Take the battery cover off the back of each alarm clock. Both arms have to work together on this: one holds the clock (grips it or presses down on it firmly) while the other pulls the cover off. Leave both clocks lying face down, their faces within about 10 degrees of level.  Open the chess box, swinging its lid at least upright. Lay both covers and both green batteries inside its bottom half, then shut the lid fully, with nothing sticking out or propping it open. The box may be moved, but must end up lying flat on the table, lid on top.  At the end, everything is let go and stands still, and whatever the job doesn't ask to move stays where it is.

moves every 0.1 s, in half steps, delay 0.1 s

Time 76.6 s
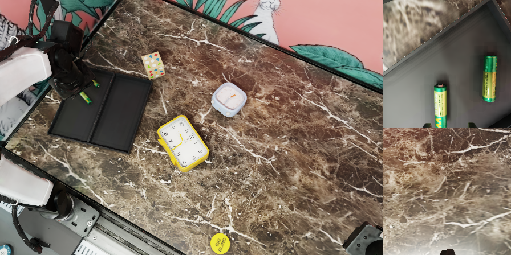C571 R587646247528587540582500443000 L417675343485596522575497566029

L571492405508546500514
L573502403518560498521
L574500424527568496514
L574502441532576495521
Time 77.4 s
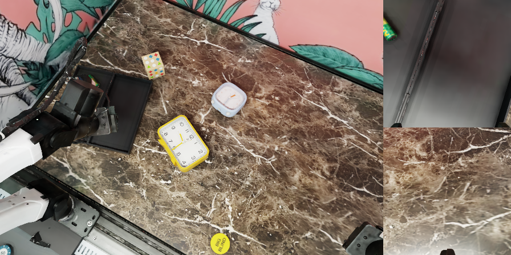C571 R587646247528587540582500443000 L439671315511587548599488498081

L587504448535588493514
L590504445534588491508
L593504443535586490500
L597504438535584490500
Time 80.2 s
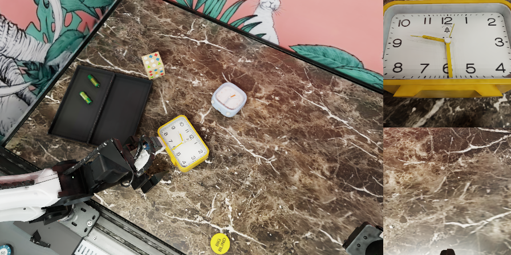C571 R587646247528587540582500443000 L475683292561568540555500416094

L524496513503500494500
L524490513504500493500
L521486510504500493500
L517484508503500494500
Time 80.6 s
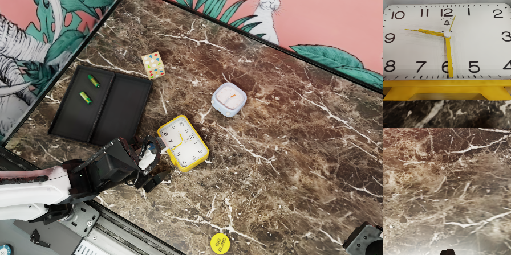C571 R587646247528587540582500443000 L476685293561569540555500416094

L516482507503500494500
L513484507
L513484507
L511486506
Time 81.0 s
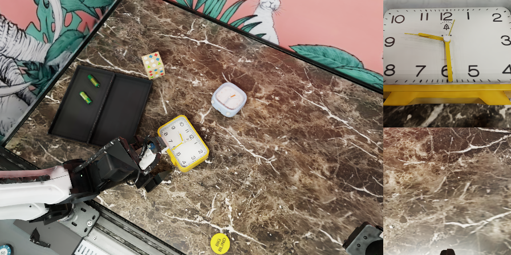C571 R587646247528587540582500443000 L476684293562568540554500416094

L509490503
L504496501
hold
hold
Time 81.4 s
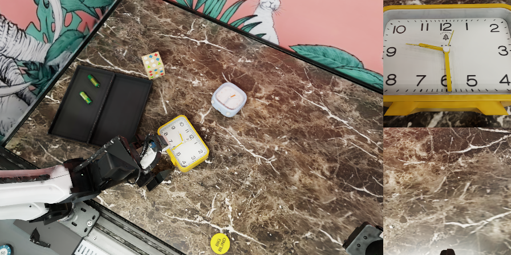C571 R587646247528587540582500443000 L478683294563566540555500416094

hold
L504504501
L509506506
L511510506
L511512508
L511510508
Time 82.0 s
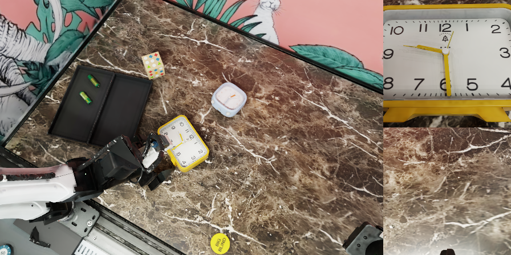C571 R587646247528587540582500443000 L479684294562567540555500416094

L510508507
L510504504
L507504504
L506502503
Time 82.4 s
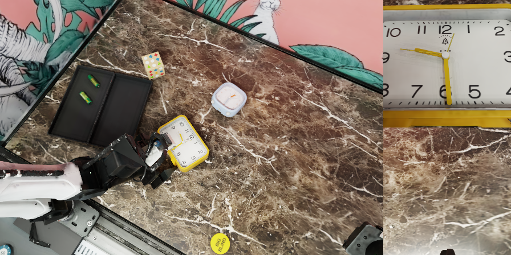C571 R587646247528587540582500443000 L480685295563566541555500416094

hold
hold
hold
L499504501
L497504500
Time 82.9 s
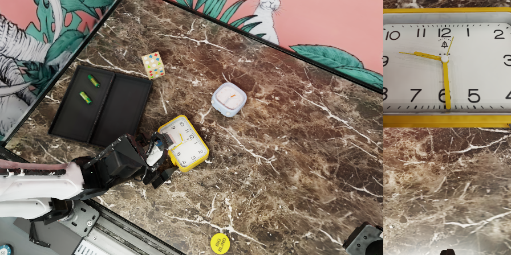C571 R587646247528587540582500443000 L481685296563566541555500416094

hold
hold
hold
L499502499500500500460
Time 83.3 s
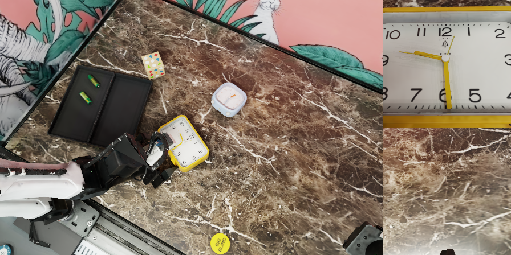C571 R587646247528587540582500443000 L481685296563566540555500416094

L499502499500500500460
L499502499500500500460
L499502499500500500460
L499502499500500500460
